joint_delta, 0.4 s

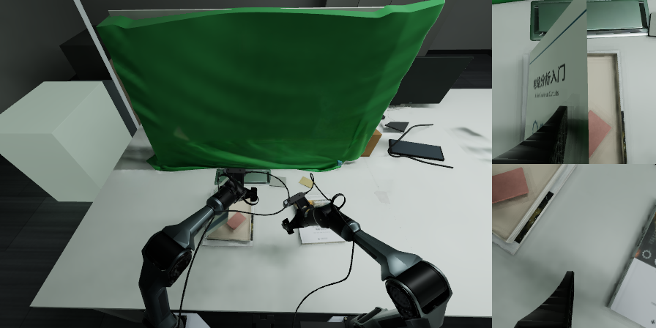R joints 26 89 -58 7 35 -9, 334 -126 129, 38 26 -89, 51 -86 -3, 93. L joints -34 107 -89 21 50 -40, 426 92 170, 50 -2 -86, -5 -100 0, 93. Camera -71 48 906, 67 2 -74, 1 -100 -1

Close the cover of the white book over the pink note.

R300471527551543434501 L460575544518361384499
